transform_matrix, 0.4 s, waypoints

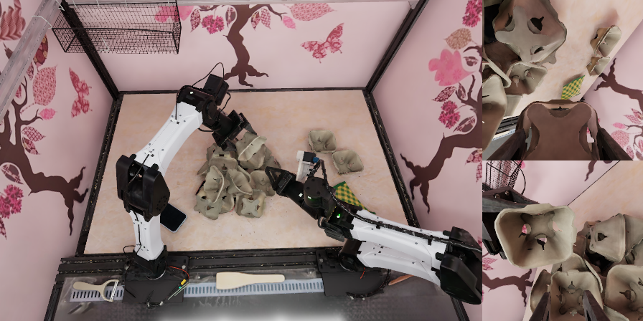R 238 -66 194, 77 59 -25, 18 -58 -79, 29. L 337 12 218, -6 -66 -75, 46 -68 57, 65. Camera -126 47 917, 49 -2 -87, -4 -100 0
right matrix: 0.611 0.182 0.771 0.238 -0.567 -0.579 0.586 -0.066 0.553 -0.795 -0.250 0.194; gripper: 0.029
left matrix: 0.887 0.459 -0.058 0.337 0.310 -0.683 -0.661 0.012 -0.343 0.568 -0.748 0.218; gripper: 0.065

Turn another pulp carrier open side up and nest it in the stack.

right matrix: 0.562 0.222 0.797 0.242 -0.626 -0.516 0.585 -0.067 0.541 -0.828 -0.151 0.216; gripper: 0.028
left matrix: 0.752 0.652 -0.100 0.322 0.367 -0.539 -0.758 0.000 -0.548 0.533 -0.645 0.222; gripper: 0.061
